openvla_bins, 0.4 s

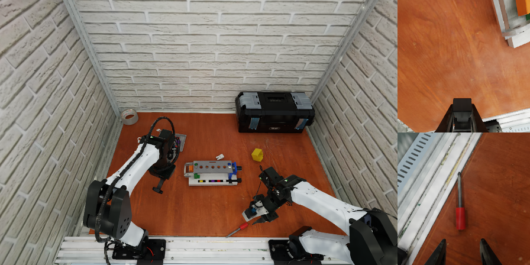R 216 347 789, -52 71 47, -44 -70 56, 39. L -153 190 836, -3 61 79, 91 35 -23, 19. Camera 895, 1 -62 -78

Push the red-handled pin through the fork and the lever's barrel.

126 132 126 128 120 124 102 131 121 129 126 111 89 0
